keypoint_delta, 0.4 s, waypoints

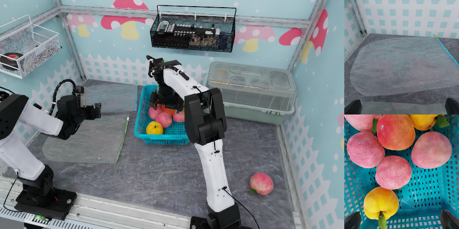R -21 601 668, -1 96 28, 98 5 -16, 92. L -378 625 724, 4 31 95, 100 1 -4, 94. Camera 744, 0 69 73, 100 0 0

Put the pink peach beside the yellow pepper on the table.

R488526510491498499500501502 L500500500
